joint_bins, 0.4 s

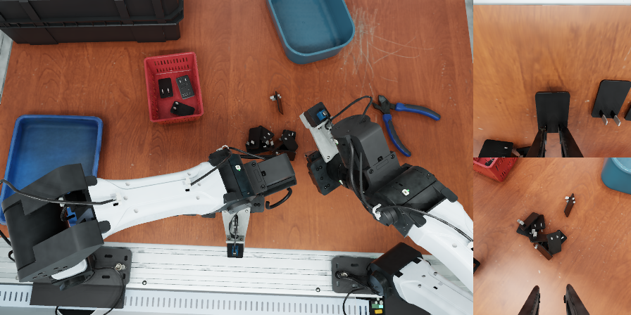R joints 36 57 39 -37 1 0, 220 -147 132, 47 33 -82, 58 -82 0, 26. L joints -67 105 68 -47 -5 113, 146 -6 42, 11 -7 -99, 0 100 -7, 14. Camera 8 4 855, 26 -1 -96, 4 -100 2

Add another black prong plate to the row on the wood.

128 128 128 128 128 128 70 129 129 128 127 128 129 20
